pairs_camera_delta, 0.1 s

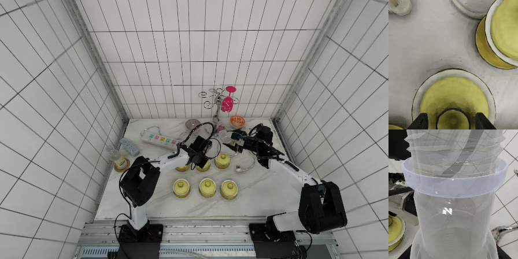R 168 45 808, -81 -22 54, 35 -93 14, 62. L 46 175 907, 31 28 91, 76 49 -42, 45. Camera 896, -1 -64 -77

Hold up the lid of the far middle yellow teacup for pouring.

R: grip=-2 | L: position x=+1 y=-3 z=-6 rotation rx=+0.0 ry=+0.1 rz=+0.0 grip=+17
